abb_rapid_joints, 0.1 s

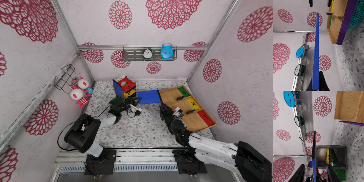R joints 48 63 15 45 35 92, 284 -129 214, 97 23 -1, -1 -1 -100, 41. L joints -26 94 37 57 34 88, 347 32 219, 50 -86 0, 0 0 -100, 6. Camera -61 61 800, 64 0 -77, -1 -100 0
T_ROB_R: MoveAbsJ [48.2,62.6,15.4,45.5,34.9,92.1], vmax, fine, tool0;
T_ROB_R: g_MoveTo 40.6;
T_ROB_L: MoveAbsJ [-26.2,93.6,36.6,56.9,33.9,88.0], vmax, fine, tool0;
T_ROB_L: g_MoveTo 6.3;

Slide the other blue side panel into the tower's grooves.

T_ROB_R: MoveAbsJ [47.0,68.2,18.2,48.5,34.9,92.0], vmax, fine, tool0;
T_ROB_R: g_MoveTo 40.0;
T_ROB_L: g_MoveTo 0.0;
